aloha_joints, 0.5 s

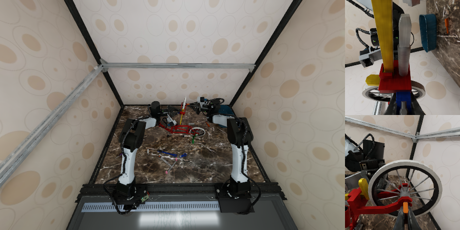R joints 8 132 89 56 -70 -2, 519 -74 231, 20 98 8, 95 -22 23, 6. L joints -17 129 84 46 65 104, 479 -1 208, 14 -99 1, 25 3 -97, 13. Camera -55 63 793, 65 -1 -76, -1 -100 1
[-0.302, 2.251, 1.467, 0.799, 1.136, 1.817, 0.14, 0.142, 2.307, 1.549, 0.971, -1.222, -0.043, 0.06]

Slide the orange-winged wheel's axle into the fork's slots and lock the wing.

[-0.302, 2.251, 1.467, 0.818, 1.136, 1.823, 0.00, 0.141, 2.307, 1.547, 0.971, -1.225, -0.043, 0.31]
